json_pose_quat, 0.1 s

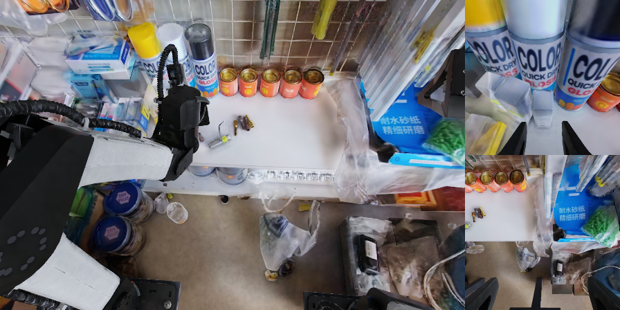R 274 -271 311, 51 1 -86, -1 -100 -1, 94. L 451 160 90, 91 20 -35, 22 -98 1, 36. Camera 56 0 549, 46 6 -89, 7 -100 -3
{"right": {"position": [0.274, -0.271, 0.311], "rotation": [0.005, -0.965, 0.006, -0.263], "gripper": 0.094}, "left": {"position": [0.451, 0.160, 0.090], "rotation": [0.060, -0.817, -0.091, -0.567], "gripper": 0.036}}

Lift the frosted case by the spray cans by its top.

{"left": {"position": [0.459, 0.162, 0.088], "rotation": [0.063, -0.814, -0.094, -0.570], "gripper": 0.035}}
